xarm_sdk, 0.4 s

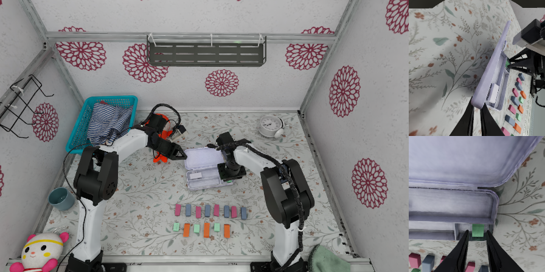R 346 -159 29, 11 3 -99, 20 -98 0, 31. L 431 32 63, 1 -72 -69, -64 -53 55, 11. Camera -111 -50 875, 63 -1 -78, -1 -100 0
right.set_servo_cartesian([346.0, -159.5, 28.7, -179.8, -6.4, 11.4])
right.set_gripper_position(283)
left.set_servo_cartesian([430.8, 31.8, 63.1, 141.5, -27.8, -29.9])
left.set_gripper_position(100)

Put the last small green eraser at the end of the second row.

right.set_servo_cartesian([346.9, -158.3, 19.5, -179.7, -6.8, 11.4])
right.set_gripper_position(282)
left.set_servo_cartesian([430.8, 31.8, 63.2, 141.4, -27.8, -29.9])
left.set_gripper_position(55)
